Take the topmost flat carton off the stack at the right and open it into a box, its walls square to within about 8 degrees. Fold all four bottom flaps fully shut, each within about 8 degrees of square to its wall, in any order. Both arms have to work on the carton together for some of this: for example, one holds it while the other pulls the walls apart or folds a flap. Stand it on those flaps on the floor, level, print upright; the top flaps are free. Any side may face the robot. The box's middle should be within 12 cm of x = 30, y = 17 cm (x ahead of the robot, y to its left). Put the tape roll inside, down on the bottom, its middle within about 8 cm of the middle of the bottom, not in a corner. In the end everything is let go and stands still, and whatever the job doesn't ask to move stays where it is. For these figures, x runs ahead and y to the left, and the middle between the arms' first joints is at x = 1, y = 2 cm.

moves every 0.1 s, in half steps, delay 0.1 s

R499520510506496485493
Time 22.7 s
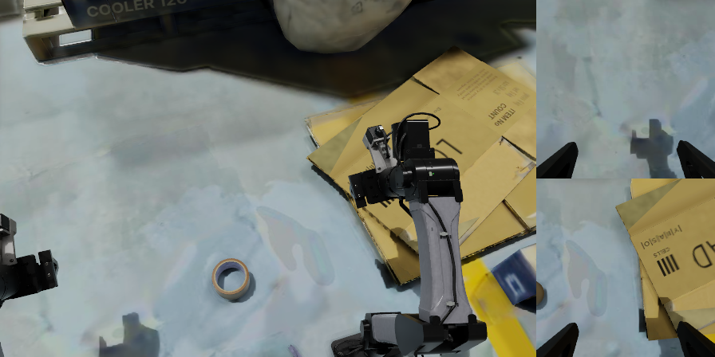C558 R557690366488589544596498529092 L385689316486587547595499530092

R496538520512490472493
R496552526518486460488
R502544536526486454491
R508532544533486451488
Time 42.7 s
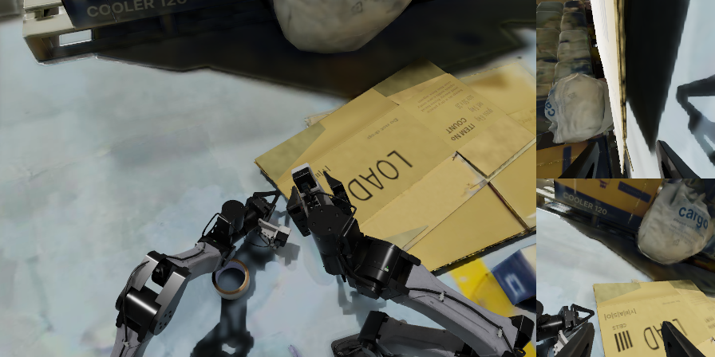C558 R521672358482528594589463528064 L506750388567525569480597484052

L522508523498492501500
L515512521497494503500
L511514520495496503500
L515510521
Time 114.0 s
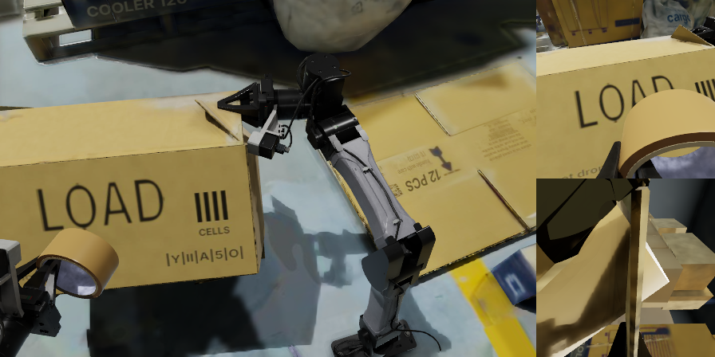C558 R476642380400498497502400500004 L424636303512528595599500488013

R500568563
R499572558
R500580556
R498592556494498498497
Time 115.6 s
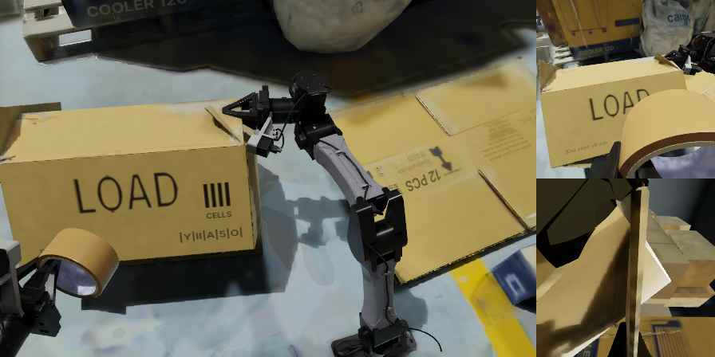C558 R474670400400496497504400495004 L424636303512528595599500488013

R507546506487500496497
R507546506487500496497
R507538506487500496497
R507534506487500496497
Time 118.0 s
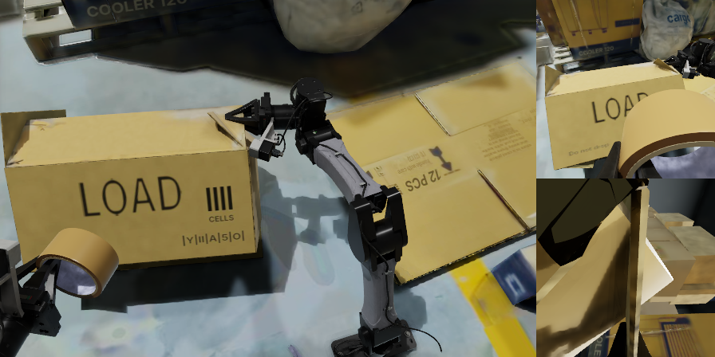C558 R475676401400497497503400501004 L424636303512528595599500488013

R514506446
R523504421
R526496414512500501497
R524496413516502503497
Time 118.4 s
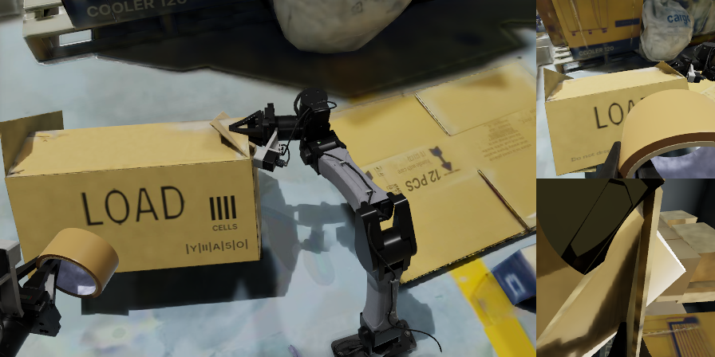C558 R478679394400498497502400507004 L424636303512528595599500488013

R522496413520502504497
R512492439520502504497
R510490438524502505497
R510492430525502505498
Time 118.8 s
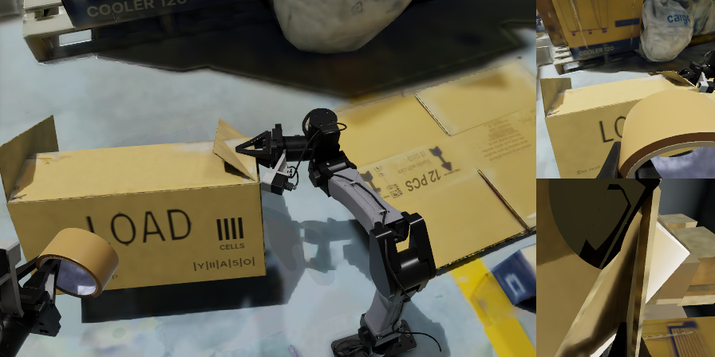C558 R481681382400499497501400506004 L424636303512528595599500488013

R510492436524502505498
R508490431528500504498
R507490427528502504498
R505488433525502505498
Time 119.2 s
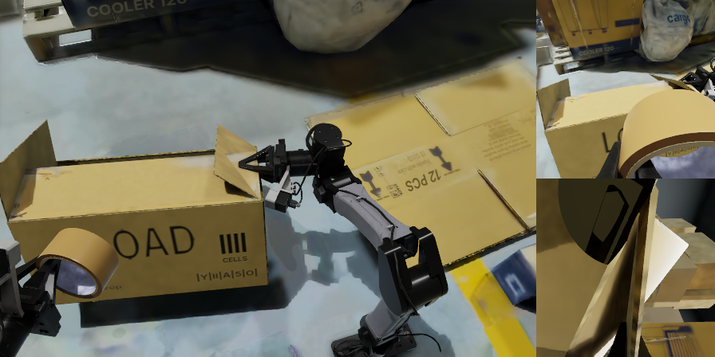C558 R483682372400499496501400501004 L424636303512528595599500488013

R506490429527502506498
R508488425529502507498
R506482439525502507498
R505482435527502508498
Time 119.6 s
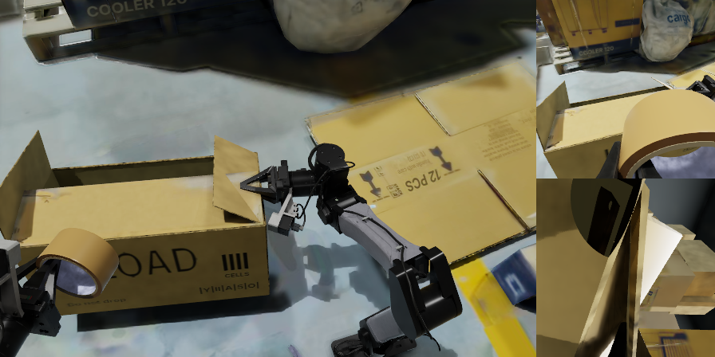C558 R485686360400499495501400496004 L424636303512528595599500488013

R505488433529502509498
R505498418531502507498
R506500416533502508498
R504502424533502508498
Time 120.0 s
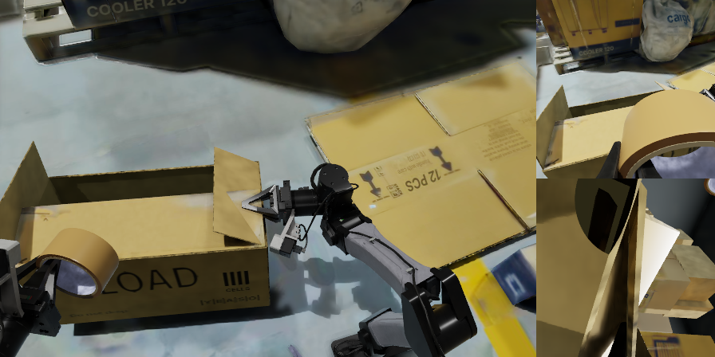C558 R486689350400499496501401489004 L424636303512528595599500488013

R504502430533502508498
R503492455529502509498
R503490461527502508498
R504490466527502508498
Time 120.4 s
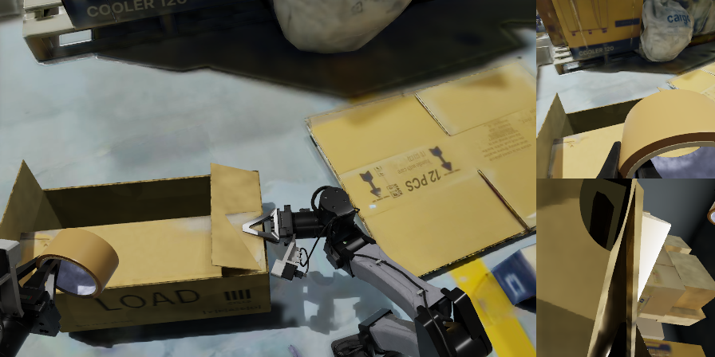C558 R486693340400500495501402480004 L424636303512528595599500488013

R503488468525502507498
R502490471523502507498
R503490476521502508498
R503492476521502508498
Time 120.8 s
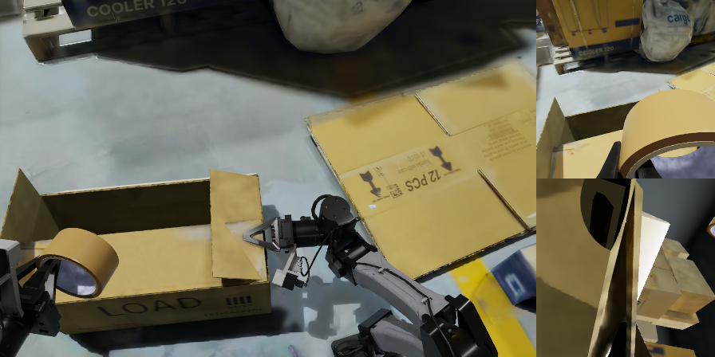C558 R486696336400500495501403475004 L424636303512528595599500488013

R501488482519502508498
R501486484519502508498
R499490481517500505498
R500494477517500505498
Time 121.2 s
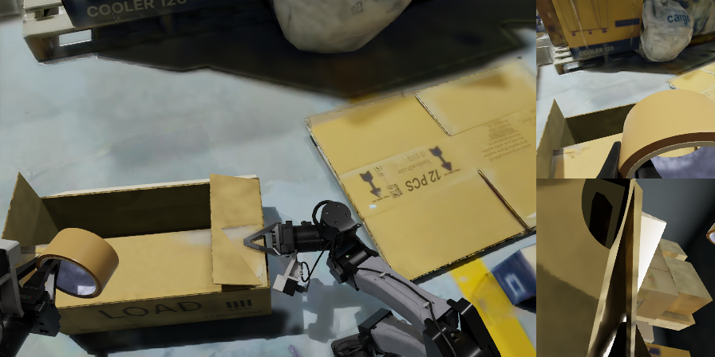C558 R487697334400500495502404472004 L424636303512528595599500488013

R499498477517500505498
R500500479515500505498
R499500483513500504498
R498498485512498503498
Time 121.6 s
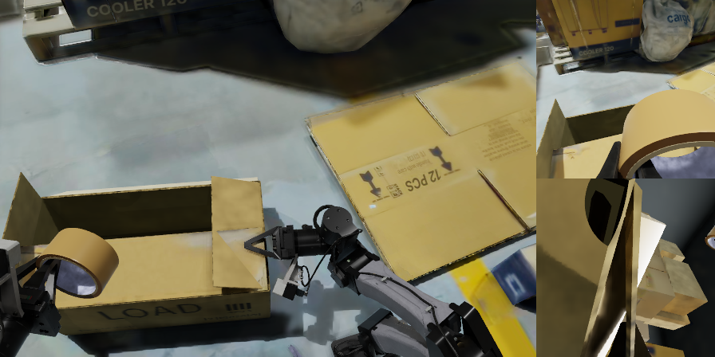C558 R487697332400499496502405468004 L424636303512528595599500488013

R498496487510498503498
R498496487510498503498
R498496487508498502498
R497496489508498502498
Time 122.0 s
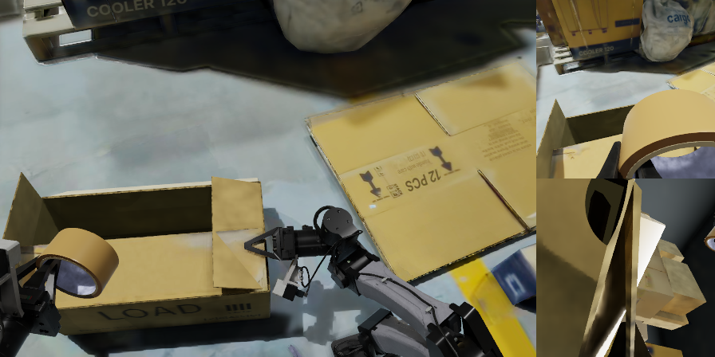C558 R487697332400499496503406467004 L424636303512528595599500488013

R499496489508498502498
R498496491506498502498
R500498494
R500500494
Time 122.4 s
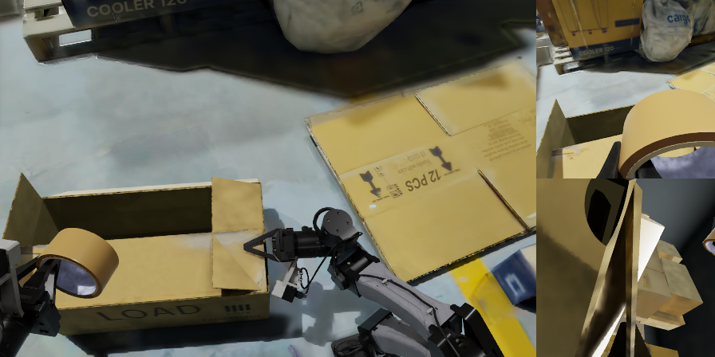C558 R487697331400498496503406465004 L424636303512528595599500488013

R499500496
R499500496
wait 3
R501500498500500500514
R500500500500500500507
R506486502494498500516
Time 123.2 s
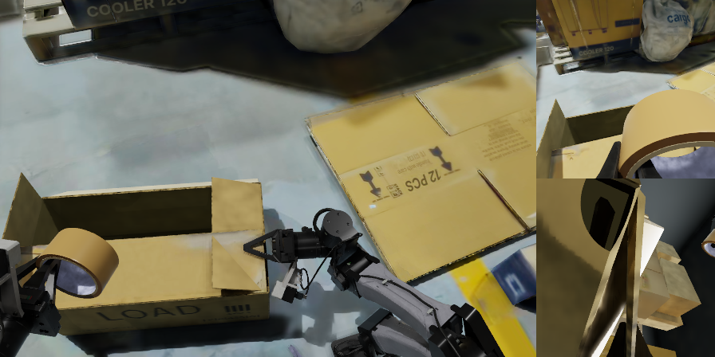C558 R487697330400498495504407464009 L424636303512528595599500488013

R515466513487502500510
R515452513482502499516
R513440512476502497511
R509436513470502497515
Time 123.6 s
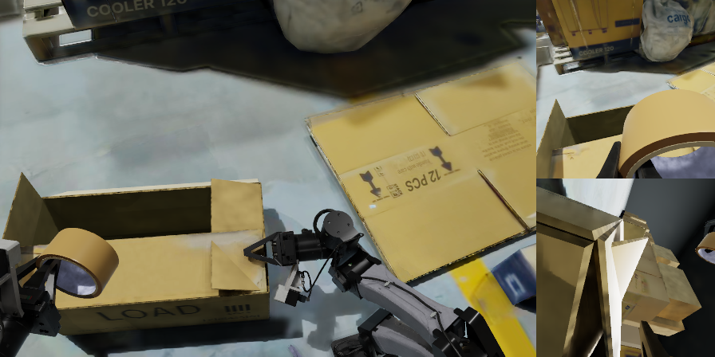C558 R487695328400498491505406467026 L424636303512528595599500488013

R508440515462504495511
R506448516450504492516
R506448516441504489512
R506448516436504490516
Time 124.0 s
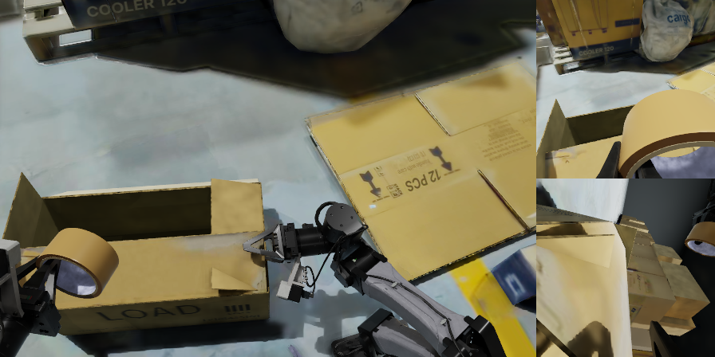C558 R487686327401498488504402483047 L424636303512528595599500488013

R508450515433504488511
R509454513431504488515
R507456512431502486510
R507462511433502486506
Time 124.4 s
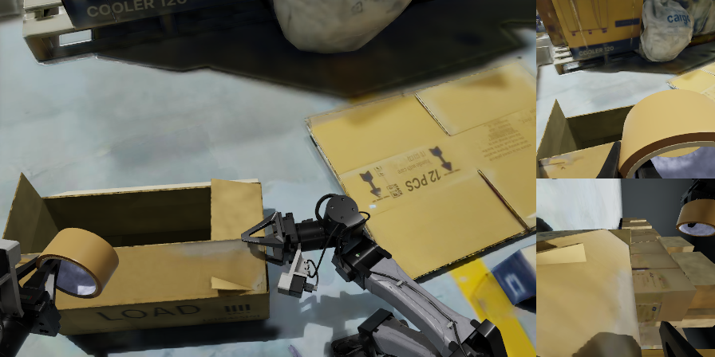C558 R487681327401500487500400507062 L424636303512528595599500488013

R506468508435502487500
R507478506436504485500
R505478504436504485500
R506476502437502486500
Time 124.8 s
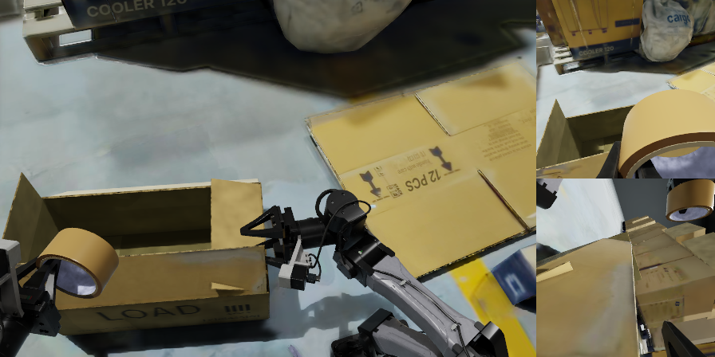C558 R487678327401502485494406533065 L424636303512528595599500488013

R507476498439502488500
R507478492439502488500
R505480489439500486500
R506482487439500486500
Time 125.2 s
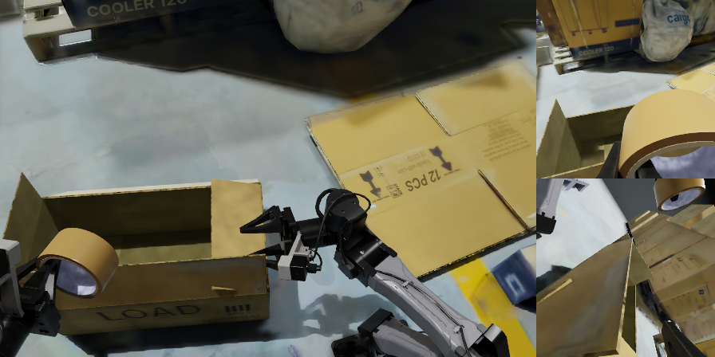C558 R488678325402503483487419558065 L424636303512528595599500488013

R503484488437500486500
R504486487439500486500
R505488485440502484500
R505494485440502484500
